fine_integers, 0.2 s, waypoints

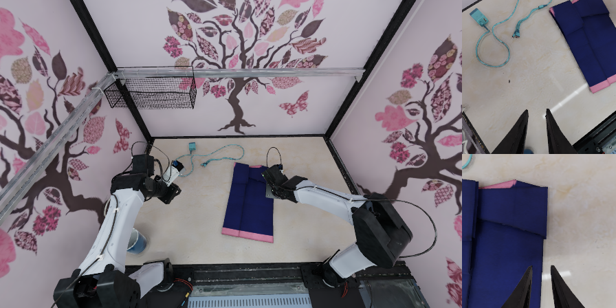R 330 -151 62, 48 -9 -87, -15 -99 2, 28. L 281 279 175, 40 -29 -87, -58 -82 1, 29. Camera -55 59 799, 64 -1 -77, -2 -100 -1
32992,-15097,6240,29833,-2122,7718,2821,28125,27890,17467,27537,-8755,7270,2861

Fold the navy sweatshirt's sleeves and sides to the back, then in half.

32905,-15080,6028,29841,-2138,7708,2766,28048,27960,17274,27606,-8685,7160,2823
